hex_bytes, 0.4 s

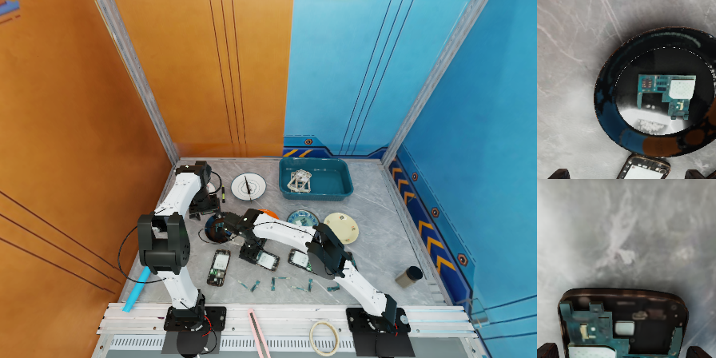R -50 855 345, 2 100 -1, 40 0 92, 70. L -235 755 454, 0 100 -2, 97 0 23, 66. Camera 874, 0 76 65, 100 0 0

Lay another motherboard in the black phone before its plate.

73891266B8088006B43C680080080080080080047C
